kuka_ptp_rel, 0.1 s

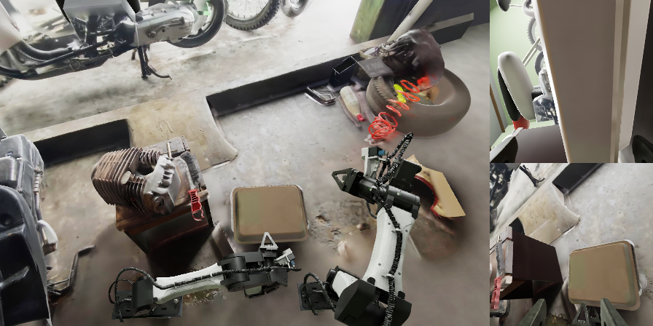R joints -29 62 61 -51 -46 1, 287 -313 145, 73 42 -55, 3 -82 -58, 45. L joints -80 176 83 70 -79 75, 238 -104 -261, 100 0 -7, -7 11 -99, 93. Camera -143 -3 865, 56 -3 -83, -4 -100 0

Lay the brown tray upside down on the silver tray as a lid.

R: GRIP(45.8)
L: PTP_REL {A1 -1.30, A2 -1.08, A3 -2.07, A4 1.79, A5 -0.44, A6 -0.11}
L: GRIP(93.7)
